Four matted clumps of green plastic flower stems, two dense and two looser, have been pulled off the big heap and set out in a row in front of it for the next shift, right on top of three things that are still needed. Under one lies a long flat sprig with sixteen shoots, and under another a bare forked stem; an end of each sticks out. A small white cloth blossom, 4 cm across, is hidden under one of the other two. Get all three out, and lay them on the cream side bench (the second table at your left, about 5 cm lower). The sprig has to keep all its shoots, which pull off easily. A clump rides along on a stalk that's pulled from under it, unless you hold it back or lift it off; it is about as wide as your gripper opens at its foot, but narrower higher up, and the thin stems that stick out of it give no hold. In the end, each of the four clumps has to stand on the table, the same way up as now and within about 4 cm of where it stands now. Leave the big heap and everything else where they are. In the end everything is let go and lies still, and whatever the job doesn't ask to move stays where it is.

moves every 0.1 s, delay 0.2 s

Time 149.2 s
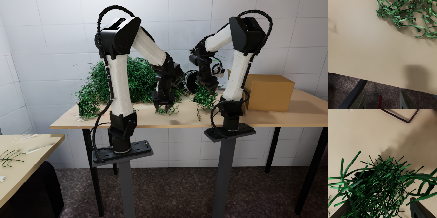C522 R564572494528590532546517413068 L501587457489593534598505518042

R529476497495494501495 L577494532507509498500
R510482497497492502495 L571497530506507498500
R501486497498493503495 L565499528505506498500
R498489496498494503505 L550501523505503499500
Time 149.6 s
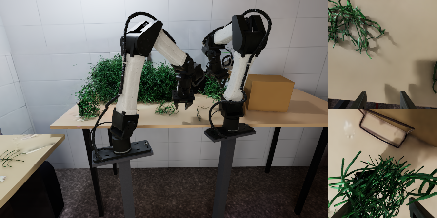C522 R578564496531590530543515411066 L526589466495593537600503505042

R497489496499496503500 L538502518504502500500
R498489497500497503500 L526503512503500501500
R498489498500497503500 L519503511
R498491498501498503500 L511498507503499501500
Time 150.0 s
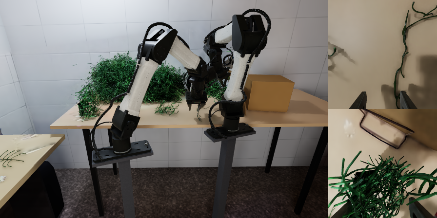C522 R578564496530591530546513412066 L542593473499592538600501500042

R498494498 L507494504503499501500
R499497498 L505491502503499500500
L505490502503499500500
L505490502503499500500
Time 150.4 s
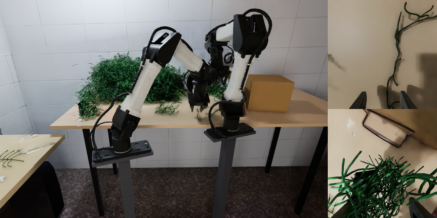C522 R577561495527591531547515413066 L545596475499592538600501500042

L505490502503499500500
L504492501
L502495500
L500498500
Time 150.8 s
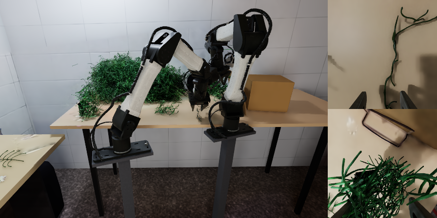C522 R577561495527591530548515413066 L546594475499592540600501500042

L499498500
L500498501
hold
hold
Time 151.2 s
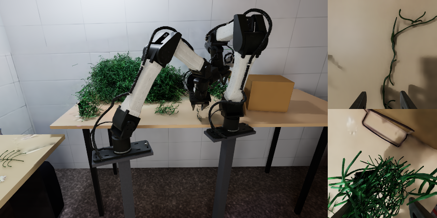C522 R577561495527591530548515413066 L546594475498591541600501501042

L503507501500499500500
L506514501
L506523501500498500500
L505530500
L504527501
L504523502
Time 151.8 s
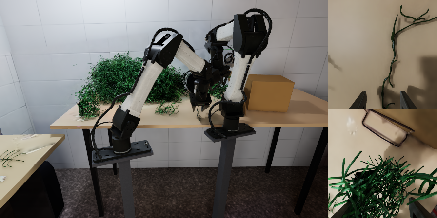C522 R577561495527591530548515413066 L546597475497592540600502502042

L502517501
L500515499
L498514498500499501495
L498513498500499501495
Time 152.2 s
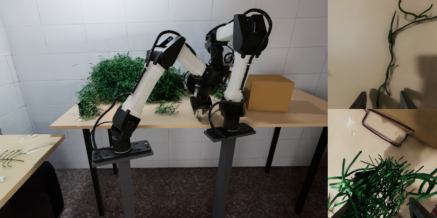C522 R577561495527591530548515413066 L548600476498591541600501503042

L498513497499500501490
L498513497499500501490
L498511498499500501490
L499508498499500500490
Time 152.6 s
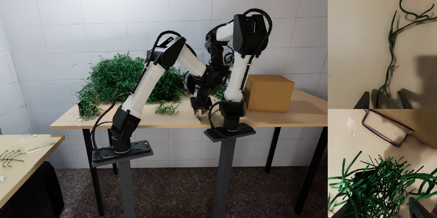C522 R577561495527591530548515413066 L548601476497591541600501504033

L500504499500500500490
L498504498499500501490
L498504498499500501491
L498504497498500501492
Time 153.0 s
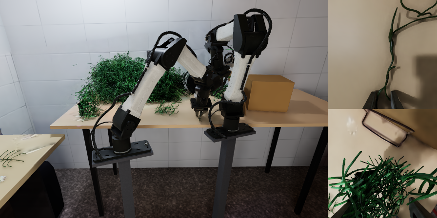C522 R577561495527591530548515413066 L548602476497591542600501504019

L498504497498500500495
L498504497498500500495
L498496497498500501505
L498489497
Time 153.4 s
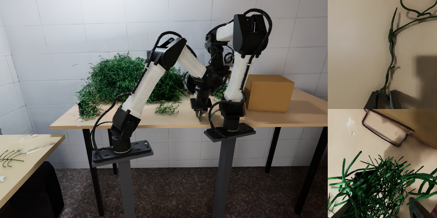C522 R577561495527591530548515413066 L548602476497591542600501504017

L498479498
L499470498
L500465499
L503461502
L505464503502500496500
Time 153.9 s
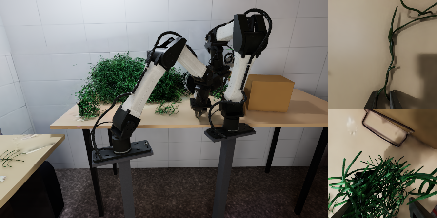C522 R577561495527591530548515413066 L546602475495592540600504504017

L505468503502500496500
L506469504503500495500
L507469504503500495500
L507469505503500494500
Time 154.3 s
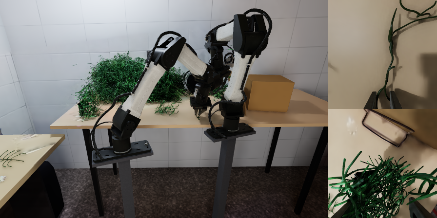C522 R577561495527591530548515413066 L546600474493592538600506504017

L507468505503500494500
L508470505503500494500
L507473505503500495500
L504484504502500497500
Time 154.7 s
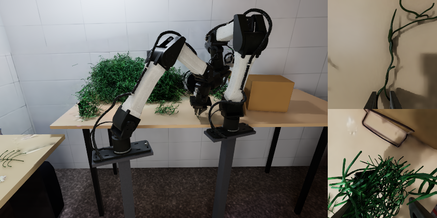C522 R577561495527591530548515413066 L546598475494592538600505504017

L500497500
L498505498
L498506499
L498506499
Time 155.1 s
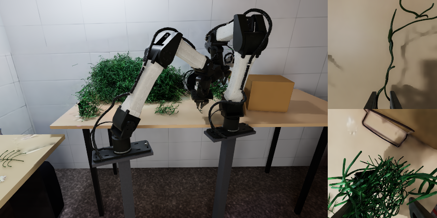C522 R577561495527591530548515413066 L548591476498591541600501504017

L499506500
L499505500
L499506500
L499505500
L499505500
L499505499
L499505499
L499505499
L498505499
L498505499
L498505499
L498505499
L490500499
L482495498
L465485501
L451469508502499498500
